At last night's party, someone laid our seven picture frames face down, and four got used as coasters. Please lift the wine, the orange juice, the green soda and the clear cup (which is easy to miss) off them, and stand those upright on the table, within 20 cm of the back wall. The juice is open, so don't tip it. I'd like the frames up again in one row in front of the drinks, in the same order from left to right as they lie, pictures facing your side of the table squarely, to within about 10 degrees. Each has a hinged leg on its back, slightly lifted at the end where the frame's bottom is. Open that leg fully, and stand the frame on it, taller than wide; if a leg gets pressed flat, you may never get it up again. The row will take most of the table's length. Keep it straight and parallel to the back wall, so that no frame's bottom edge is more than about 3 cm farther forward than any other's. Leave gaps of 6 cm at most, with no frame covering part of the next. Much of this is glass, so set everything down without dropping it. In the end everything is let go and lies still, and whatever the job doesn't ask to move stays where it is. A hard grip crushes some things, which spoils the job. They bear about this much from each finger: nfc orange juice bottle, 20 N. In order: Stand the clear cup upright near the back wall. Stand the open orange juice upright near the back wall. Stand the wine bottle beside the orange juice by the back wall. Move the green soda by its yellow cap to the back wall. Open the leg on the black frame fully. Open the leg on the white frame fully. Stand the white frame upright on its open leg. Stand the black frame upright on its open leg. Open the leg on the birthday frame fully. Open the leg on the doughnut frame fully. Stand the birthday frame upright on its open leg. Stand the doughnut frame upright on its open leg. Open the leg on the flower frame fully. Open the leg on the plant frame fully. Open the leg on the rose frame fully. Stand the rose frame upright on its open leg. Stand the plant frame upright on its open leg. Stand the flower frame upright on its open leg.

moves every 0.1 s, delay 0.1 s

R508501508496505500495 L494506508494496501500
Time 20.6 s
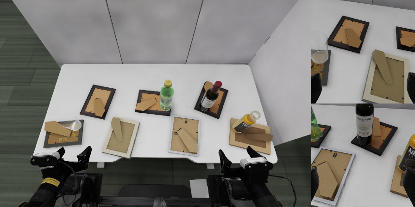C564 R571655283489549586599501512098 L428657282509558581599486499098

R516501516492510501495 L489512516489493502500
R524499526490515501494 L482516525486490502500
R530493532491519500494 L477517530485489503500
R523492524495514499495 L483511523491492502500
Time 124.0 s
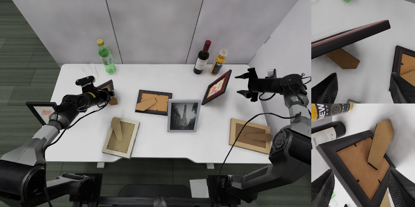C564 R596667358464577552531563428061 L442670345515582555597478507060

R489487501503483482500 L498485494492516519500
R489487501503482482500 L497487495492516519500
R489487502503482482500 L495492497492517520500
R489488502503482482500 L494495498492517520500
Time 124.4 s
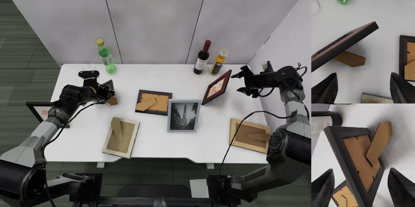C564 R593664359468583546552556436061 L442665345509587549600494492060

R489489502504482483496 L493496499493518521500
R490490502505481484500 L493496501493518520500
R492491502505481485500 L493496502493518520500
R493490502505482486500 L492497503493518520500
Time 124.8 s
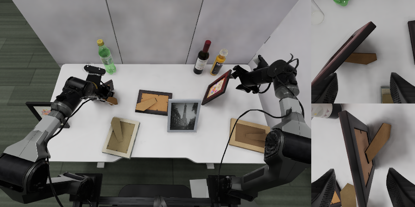C564 R589662359474587541573546449058 L439662346499590544595514473060

R496491502505488491500 L492498503493518519500
R498493502504493495500 L491498504492518519500
R500494502503497497500 L491499504492519518500
R500494502503499498500 L491499504492519517500
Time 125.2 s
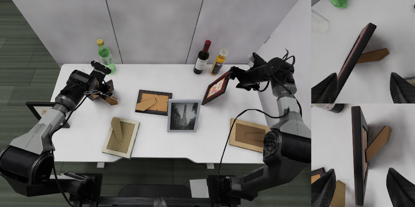C564 R588661359476589539582540460058 L437661348490591540584529454060

R499494503503499499500 L494500502493513512500
R499494503503499499500 L494501501493512511500
R499495503503499499500 L493501502493512511500
R500496503 L492501502494512511500
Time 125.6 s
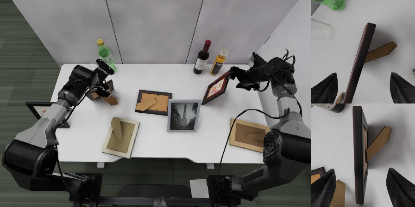C564 R587660359476589539583540461058 L435661351485592537570537438060

R501497503 L491501502493513512500
R501499503 L491501502493513512500
R501499502 L492501501493510510500
L493501499495506507500
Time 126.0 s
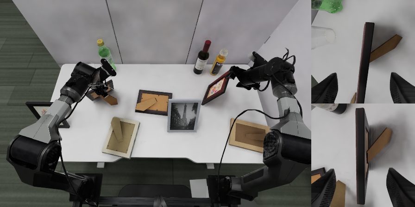C564 R587660360477588541583540462058 L434661353481591536555540427060

L495501497497502504500
L496500496498500503500
L496500496498500502500
L496501496498500502500
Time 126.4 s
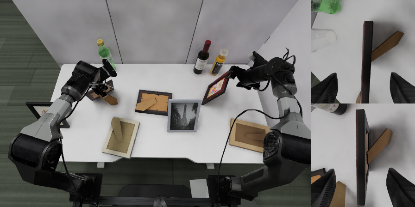C564 R587659360477588541583540462058 L433661353480591535553540425060

L497500497
L498500498
hold
hold
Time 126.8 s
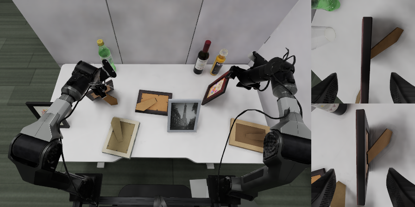C564 R587659360477588541583540462058 L432661352478592534552540425060

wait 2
R499506503499499500500 L499510504498502500495
R497512506498498500500 L498521509496504500495
R496517508497498501500 L497525510496503500493
R495522509496497501500 L498524511498502499495
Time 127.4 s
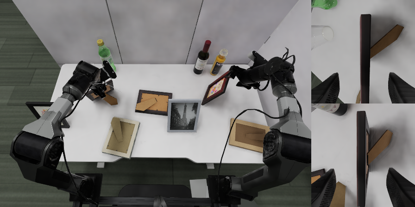C564 R587661361477588540584539463058 L431665353477592530549538421054

R492529511495498501489 L499521509500501498493
R489534513494499501489 L499521508501500498495
R490529511495499501487 L499518507501500498490
R493522507497500501491 L499516506501500498491
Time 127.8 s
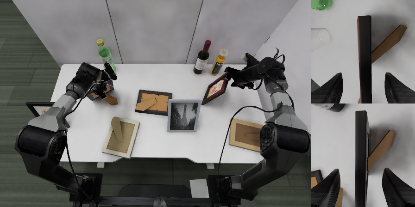C564 R585668364475590536585538463046 L430670355478593530548538421046

R496513504498501501483 L500510504501499498483
R498508502499501501486 L500507503501499498486
R498508500498501501493 L501504502501499498493
R498508499 L501504501
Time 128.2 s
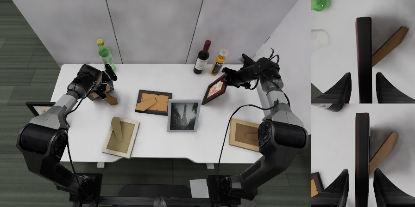C564 R585671366475590536585538463026 L430672356478593531548538421027

R498508499 L501504501
R498508498 L501504501
R498507498498500501474 L501503501500499499473
R498505498498500500474 L501503500500499499473
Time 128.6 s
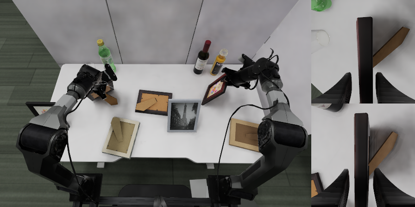C564 R585672366475590536584538462020 L429673357478593531548538421021

R498503499499500500486 L501502500500500499487
R499502498499500501486 L501501500500500500487
R499502498499500500486 L501501500500500500487
R497504499499500501490 L502502498503500502490
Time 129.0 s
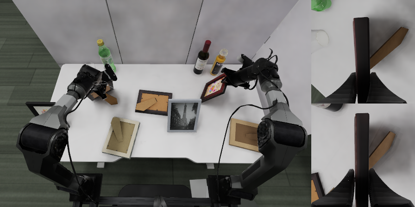C564 R584672366475590535585538463014 L430673357479593531549538421014

R495505500499500502490 L504504496507500505490
R492505502500500504490 L502504500508500506490
R489505505501500506490 L500504505506501506490
R487506507501500507490 L498503507504501506490
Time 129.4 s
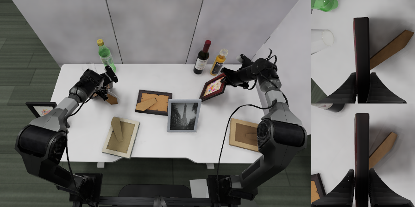C564 R583673367474589537584540463014 L430674358475589539550546426014

R486505507501500507490 L497503508504502506490
R486505507501499507490 L496503510504502507490
R486505507500499507490 L496503511504502507490
R489504504500499505490 L497502508503502506490
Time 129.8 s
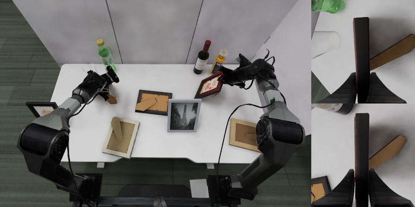C564 R580674371468586540581546464014 L429675360472586543548551429014

R490503504500499505490 L498501505502502505490
R491503505500499505490 L499502504502502505490
R491503505501499505490 L499503504502502505490
R492503506501500505490 L499503503501502504490
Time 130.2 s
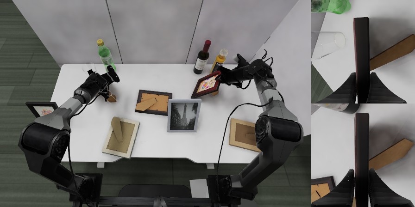C564 R578675372465585540579550465014 L429675362470584546547554430014

R492503507502500506490 L499503502500502504490
R492504507502500506490 L499503500499502503490
R494504506501500506490 L499503500499502503490
R495504503501500505490 L499504500499502503490
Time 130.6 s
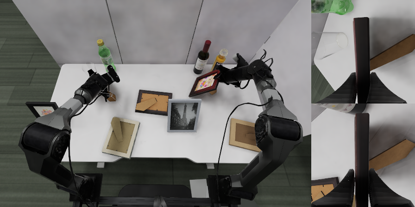C564 R576675373462582542577553466014 L429675362470583547546556431014

R497504502500500504490 L499503500499502503490
R496505501500500503490 L498504500
R497505500 L498504499
R497505500 L499504499
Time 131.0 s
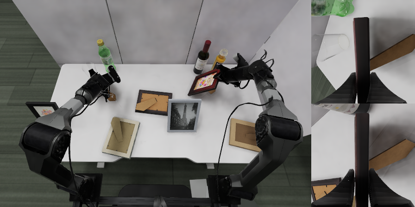C564 R576675374459580544576556467014 L429675363469582548544557431014

R498505499 L499503498
R498505499 L499503498
R498505499 L499503498
R499504499 L498503498
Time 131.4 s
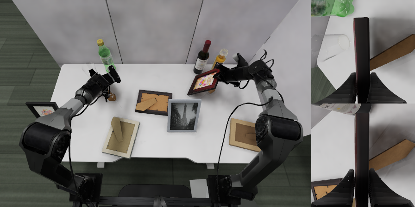C564 R576675375459580544575557467014 L429675363469582548544557431014

R499504498 L498503498
R499504498 L499503498
R499504499 L499503499
R499504499 L498503498
R499504498 L498503498
R499504498 L499503498
R499504499 L499503498
R499504499 L498503499
R499498498 L498497499
R499492498 L498492498
R498485498 L498484498
R499477499 L499476499
R501473489501494498490 L498475494501494496490
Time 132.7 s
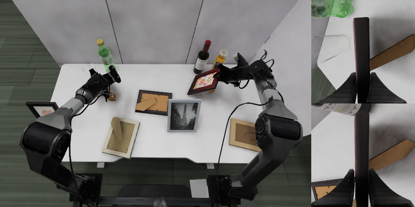C564 R576674375458580543574557466014 L429674363468583547542556429014

R504470479505489495490 L499474492504489492490
R508468470510483491490 L499472490508484487490
R510466464513480489490 L500470489510481484490
R512465463516479488490 L499468487511480483490
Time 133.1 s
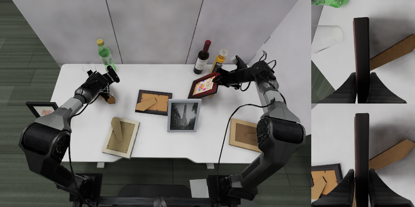C564 R574673365455582536581554478014 L428674358468585541554552434014

R511466464517479487490 L498469486511479483490
R510467465517480486490 L498470485511478483490
R510467467517480486490 L498471484511478483490
R512468469518481485490 L497471484511478483490
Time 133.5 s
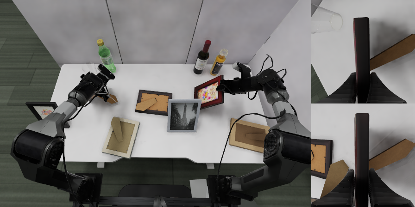C564 R574669353456582535589546503014 L427671353472588539574546451014

R513469469518481484490 L497471484511478483490
R514469471518481483490 L497471484511478484490
R514469473517481483490 L497472484511478484490
R514470475517482482490 L497473483510478484490
